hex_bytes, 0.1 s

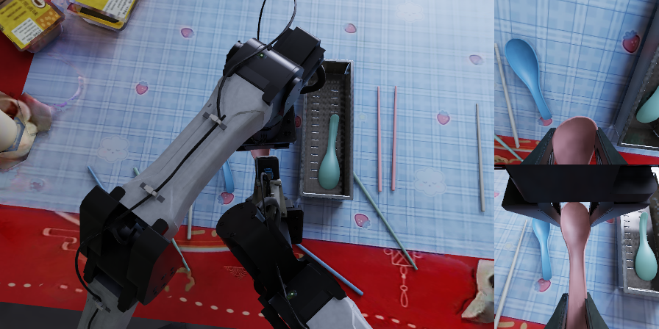R 22 649 152, -5 66 75, 100 1 6, 17. L 17 650 248, -2 100 5, 100 1 6, 37. Camera 754, -1 95 30, 100 1 0

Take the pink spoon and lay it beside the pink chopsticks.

8018058007FB7F97FAFFF7FA7FE7FF8007FE808FFF
